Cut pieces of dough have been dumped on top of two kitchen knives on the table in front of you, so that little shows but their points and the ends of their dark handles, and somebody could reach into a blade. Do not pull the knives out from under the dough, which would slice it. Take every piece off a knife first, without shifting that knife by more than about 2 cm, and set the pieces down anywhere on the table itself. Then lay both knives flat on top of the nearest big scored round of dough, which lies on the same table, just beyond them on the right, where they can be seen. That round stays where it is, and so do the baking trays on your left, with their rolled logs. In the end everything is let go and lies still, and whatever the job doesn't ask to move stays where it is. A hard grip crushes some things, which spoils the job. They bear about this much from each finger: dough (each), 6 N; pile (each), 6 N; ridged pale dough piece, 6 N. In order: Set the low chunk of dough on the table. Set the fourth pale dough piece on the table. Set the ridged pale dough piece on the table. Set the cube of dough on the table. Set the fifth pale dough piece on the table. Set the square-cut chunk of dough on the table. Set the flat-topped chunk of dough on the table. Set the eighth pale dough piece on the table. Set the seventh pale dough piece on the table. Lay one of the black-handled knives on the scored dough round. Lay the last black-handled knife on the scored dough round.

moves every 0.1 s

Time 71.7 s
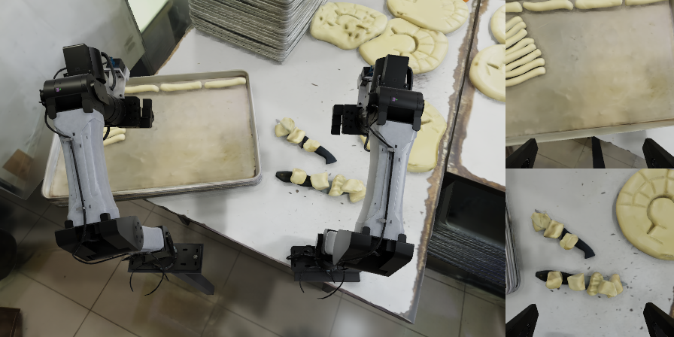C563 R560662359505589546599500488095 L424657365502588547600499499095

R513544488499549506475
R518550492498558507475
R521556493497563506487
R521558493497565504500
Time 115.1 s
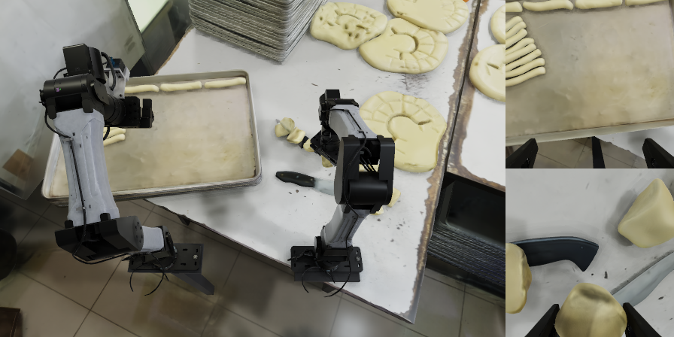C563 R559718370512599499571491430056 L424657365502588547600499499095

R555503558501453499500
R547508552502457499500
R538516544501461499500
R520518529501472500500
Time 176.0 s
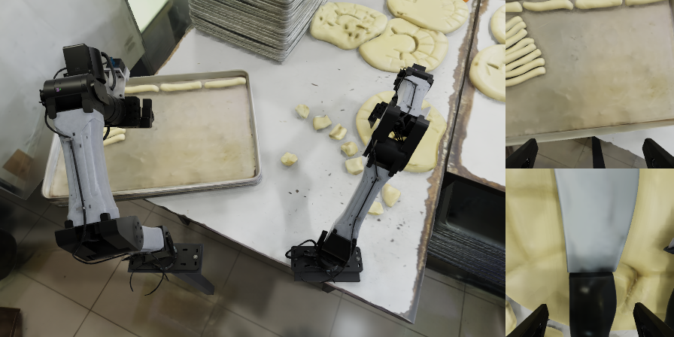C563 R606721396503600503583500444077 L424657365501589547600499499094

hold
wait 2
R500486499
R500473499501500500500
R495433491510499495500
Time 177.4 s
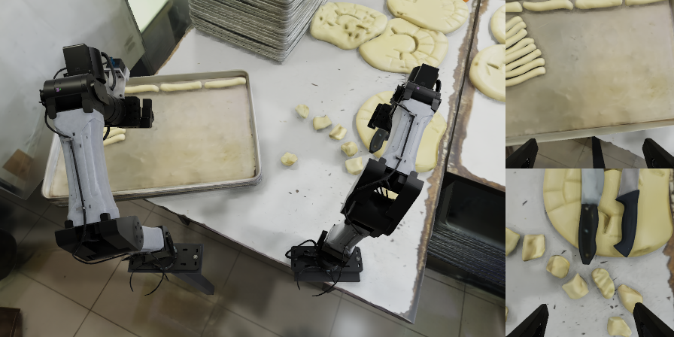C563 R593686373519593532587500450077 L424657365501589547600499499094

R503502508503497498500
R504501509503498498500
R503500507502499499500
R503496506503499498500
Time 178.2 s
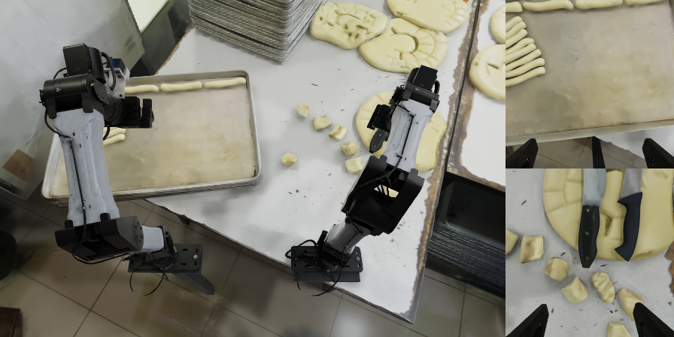C563 R594687374519593533588499452077 L424657365501589547600499499094

R502493503503500499500
R501494501
R500495500
R500495500
R501495500
R501495500
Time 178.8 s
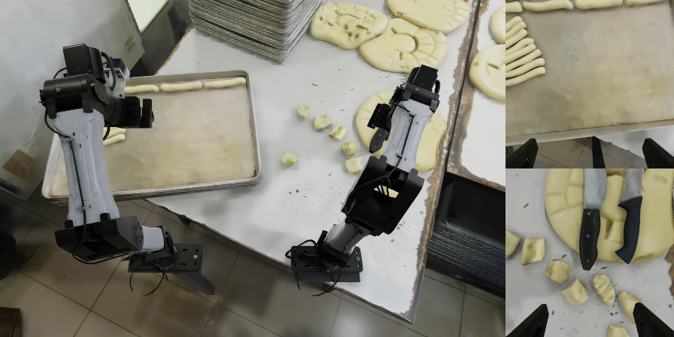C563 R594687375519592534588500452077 L424657365501589547600499499094

R500496500
R500497500
R500498500
hold
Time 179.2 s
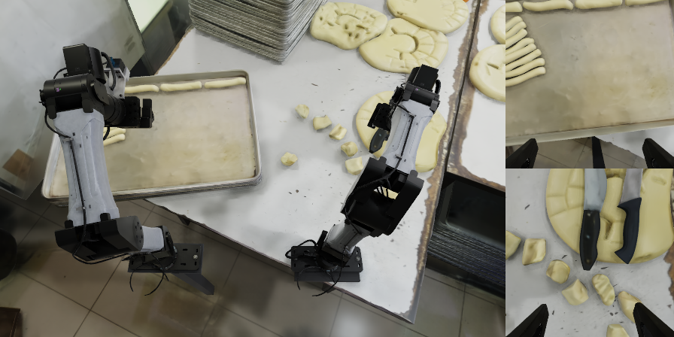C563 R594686375519592535588500452077 L424657365501589547600499499094

hold
hold
hold
hold
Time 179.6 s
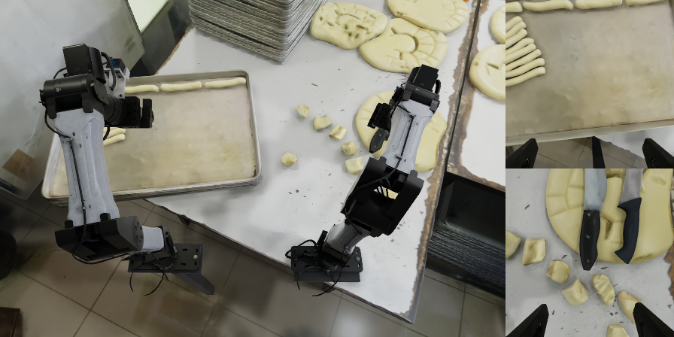C563 R594686375519592535588500452077 L424657365501589547600499499094

hold
hold
hold
hold
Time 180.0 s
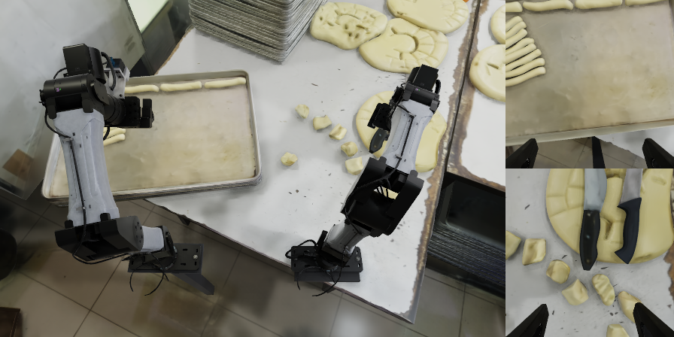C563 R594686375519592535588500452077 L424657365501589547600499499094

hold
hold
hold
hold
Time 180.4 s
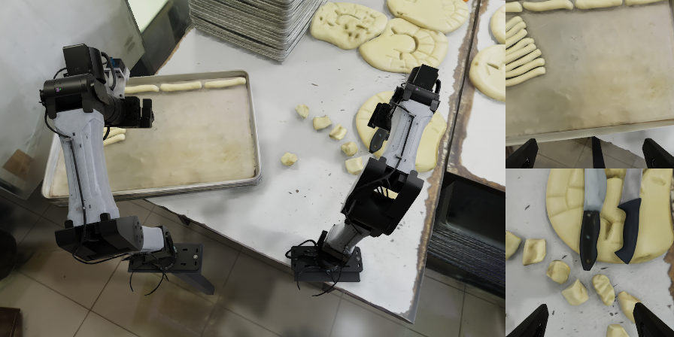C563 R594686375519592535588500452077 L424657365501589547600499499094

done
